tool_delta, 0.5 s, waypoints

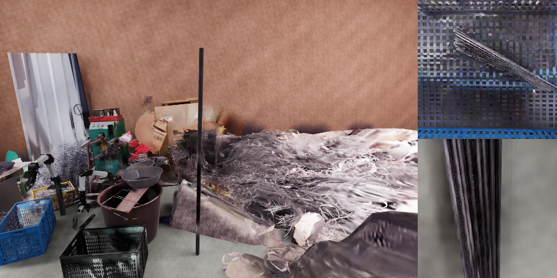R -1474 1454 2223, 2 100 2, -100 1 8, 77. L -1893 1047 2015, -34 92 -21, -45 3 89, 95. Camera 1608, 0 24 97, 100 0 0

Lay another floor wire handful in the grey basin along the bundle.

R499495586499501494499 L500500500
